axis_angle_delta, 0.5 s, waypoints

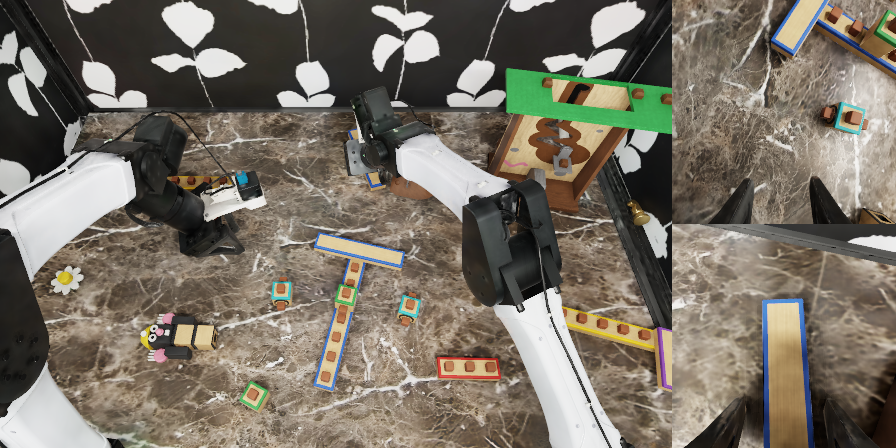R 597 -49 17, 60 14 -79, 21 -98 -2, 57. L 359 179 94, 8 -50 -86, -96 -28 7, 41. Camera 1 5 712, 53 1 -85, 0 -100 -1

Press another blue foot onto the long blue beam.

right position: 0.5 0.0 -0.4; rotation: 0.35 -0.78 -0.52 0.8; gripper: 5.7
left position: 0.0 0.0 0.0; gripper: 4.1
